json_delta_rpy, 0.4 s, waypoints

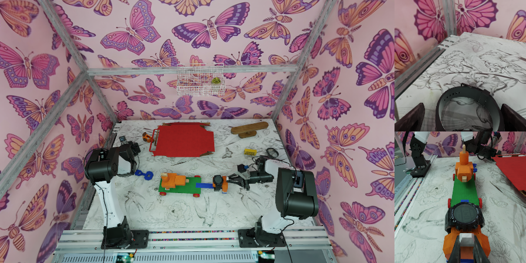R 230 -175 124, 5 95 -31, 100 -6 0, 15. L 502 423 28, 84 41 -34, 43 -90 -4, 91. Camera -107 -27 906, 63 0 -77, -1 -100 -1

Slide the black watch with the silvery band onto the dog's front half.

{"right": {"rotation": {"roll": 0.1, "pitch": -0.1, "yaw": 0.0}, "grip": 0.15}, "left": {"position": {"x": 2.2, "y": -2.9, "z": -2.7}, "rotation": {"roll": 0.0, "pitch": 1.0, "yaw": -1.3}, "grip": 1.00}}
